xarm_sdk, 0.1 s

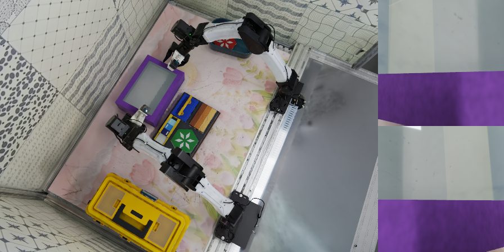R 551 -199 38, 45 51 -74, 86 -4 51, 45. L 563 130 40, 41 -54 -74, -86 3 -50, 46. Camera 158 376 1189, 14 -28 -95, -89 -45 0
right.set_servo_cartesian([550.9, -198.8, 38.3, 145.5, -26.9, 104.9])
right.set_gripper_position(436)
left.set_servo_cartesian([563.1, 129.7, 39.9, -145.6, -27.0, -109.4])
left.set_gripper_position(449)

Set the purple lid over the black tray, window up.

right.set_gripper_position(445)
left.set_servo_cartesian([563.3, 129.3, 39.4, -145.8, -27.1, -109.4])
left.set_gripper_position(444)
